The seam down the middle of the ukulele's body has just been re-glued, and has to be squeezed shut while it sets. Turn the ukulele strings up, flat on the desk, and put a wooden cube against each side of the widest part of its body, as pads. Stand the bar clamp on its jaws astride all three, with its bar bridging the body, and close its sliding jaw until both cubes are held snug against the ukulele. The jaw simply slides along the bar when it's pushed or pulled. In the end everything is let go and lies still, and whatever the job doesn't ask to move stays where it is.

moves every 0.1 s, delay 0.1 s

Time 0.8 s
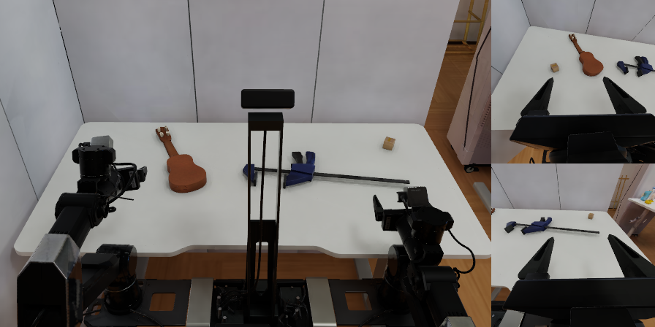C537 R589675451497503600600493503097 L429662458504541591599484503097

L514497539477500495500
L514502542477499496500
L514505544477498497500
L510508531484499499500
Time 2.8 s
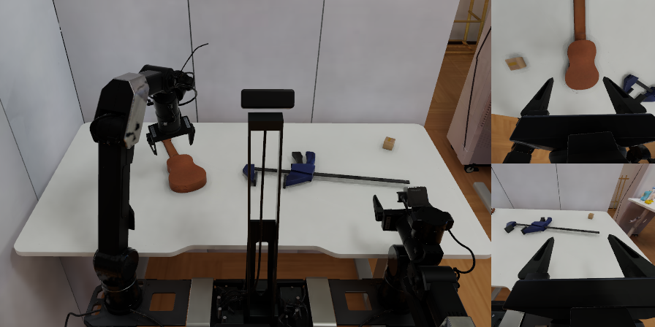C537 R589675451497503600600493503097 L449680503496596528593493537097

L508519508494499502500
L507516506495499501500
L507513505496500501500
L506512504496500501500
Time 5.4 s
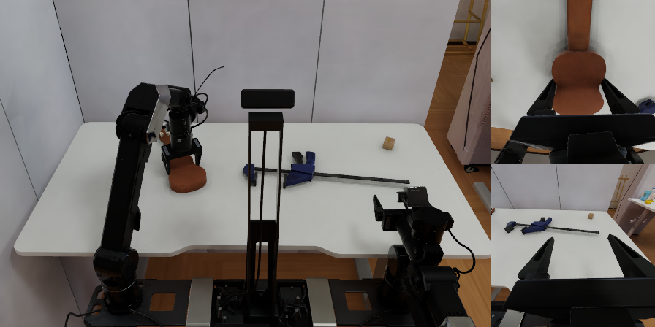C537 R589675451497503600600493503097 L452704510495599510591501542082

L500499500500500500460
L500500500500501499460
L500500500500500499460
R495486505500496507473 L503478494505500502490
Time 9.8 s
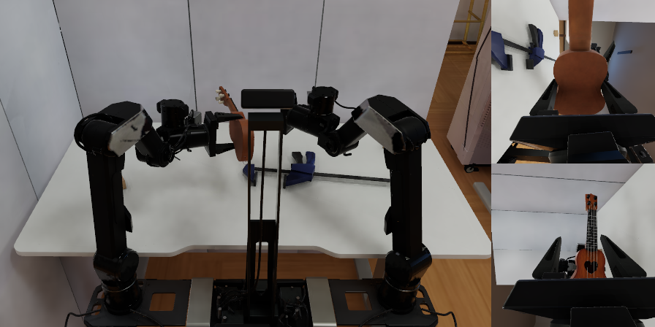C537 R510649514422500563506600507070 L496659494593508536506400506079

R486511503496497502500 L499494495503503497490
R489507502497497502500 L499495497502502498490
R491504501498498502500 L499496497502502498490
R492504501 L499496497502502498490
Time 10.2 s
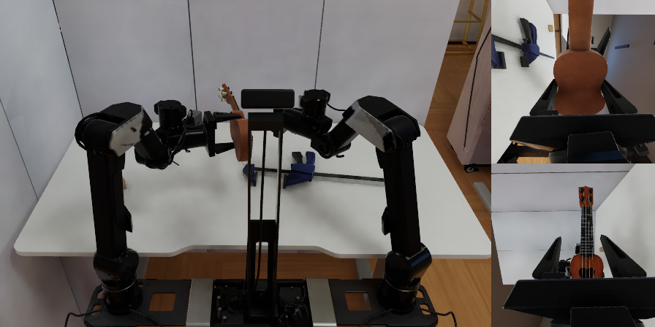C537 R506652515420500560503600503070 L496657492595504532503400503079

R492504501499498501500 L499496497502502498490
R492505501498498502500 L499496498
R493504502 L499496498502502498490
R495503501 L499497498
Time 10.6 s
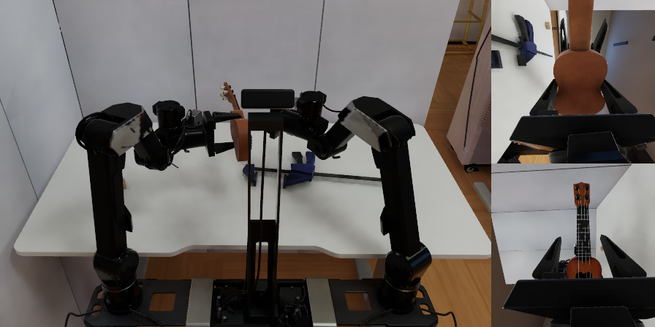C537 R503654516419500558501600501070 L496656491596502529501400502079

R498500500
hold
hold
L500498500
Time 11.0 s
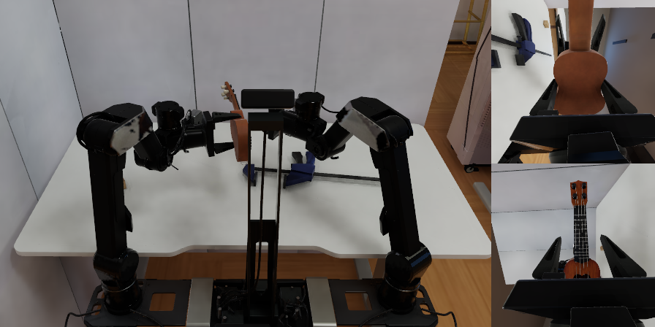C537 R502655516419500558501600500070 L496656491596501528501400501079

hold
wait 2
R485501497500500501490
R470501495499501501490
R474503495499499500493
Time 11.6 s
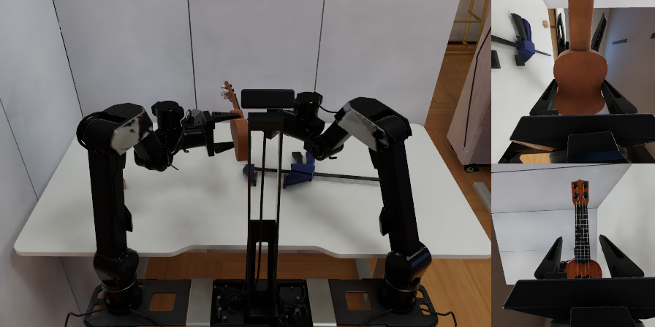C537 R500654515419499559499600501064 L496656491596501528500400501079

R480503495
R484503498
R487502498500500500460
R494503499499500500460
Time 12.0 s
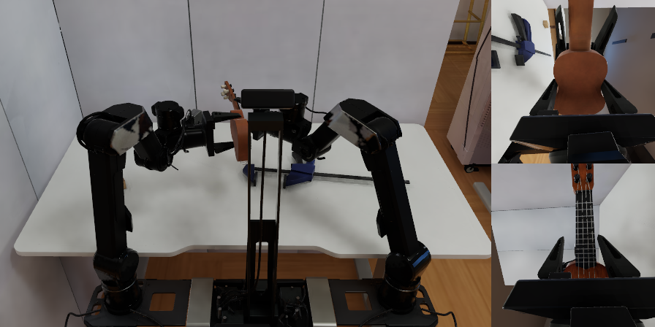C537 R492654514419498558499600501054 L496656491596501528500400501079

R500503501499500499460
R501501501500500500469
R501500501500500500469
R501501501500501500469
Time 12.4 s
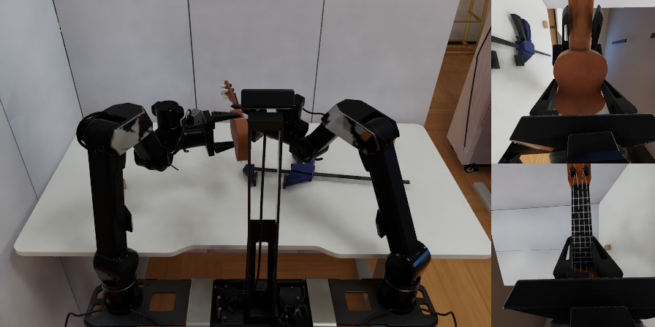C537 R490655513418499558499600500032 L496655491596500528500400500079

L500500500499500500519
L500500500499499500519
L500500500500499500516
hold
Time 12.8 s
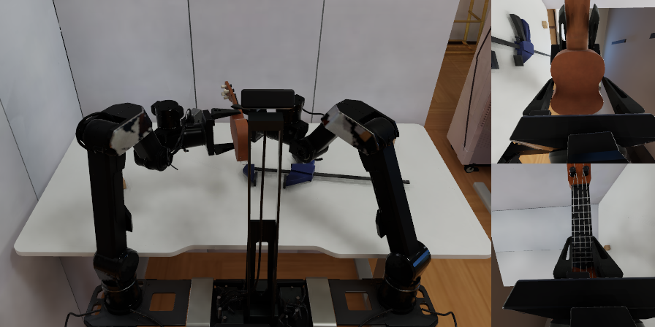C537 R490656513419500558500600499032 L496655491596500529500400500094

R500498500 L500503501
R500498500 L500502501
hold
L485501497
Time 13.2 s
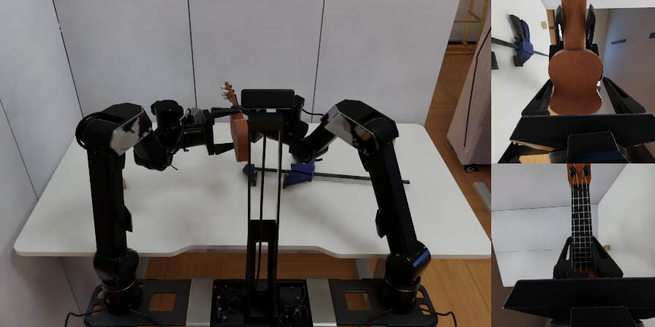C537 R490656513419500558499600500032 L496654491596500529500400500096

L470501495
L461499494
L472496496
R494507504501501493490 L473499501501494501500
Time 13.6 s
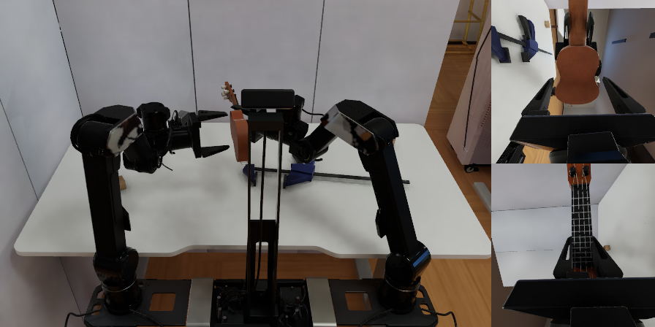C537 R490656513419500558499600500032 L486656489596500529500400501096

R487515508501503487490 L468504504501491503500
R485516508500503488490 L468505504502490504500
R482520506500503486490 L472507510502487506474
R481524507501503483490 L474509515502484507474
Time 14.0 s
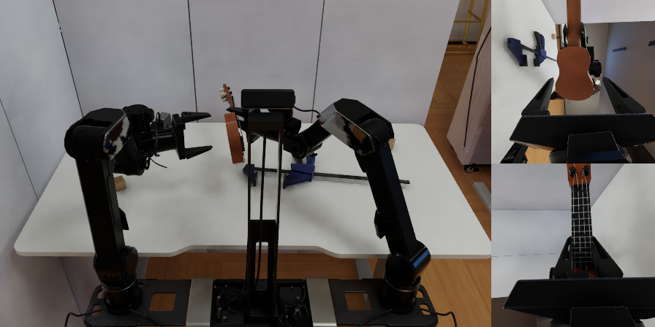C537 R487660517423511562514599501032 L476658491592504540505400500091

R481524504502502481490 L475512518502483509484
R482524502502502481490 L477514517502484511500
R484522500501501481490 L478516516500484512500
R485521499501500481490 L478516515500485512500
